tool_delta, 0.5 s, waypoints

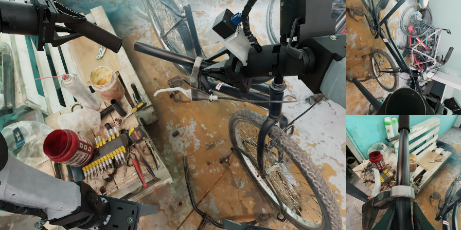R 48 372 275, -83 48 30, 34 0 94, 25. L -239 328 373, 65 61 45, 52 -79 32, 35. Camera 827, -7 91 40, 100 8 0

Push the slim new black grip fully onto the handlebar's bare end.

R500500500500500500475 L485518499493499500465
